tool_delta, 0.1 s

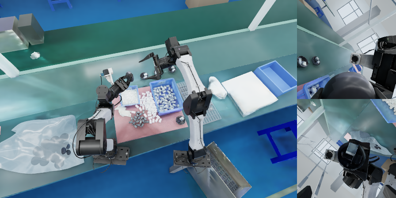R -5 660 538, -91 39 -11, 36 67 -65, 91. L -89 702 523, 65 -9 76, 35 -85 -39, 60. Camera 940, 2 88 48, 100 -2 0

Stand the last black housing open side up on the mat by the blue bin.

R486500502500495500500 L504526498491502505489
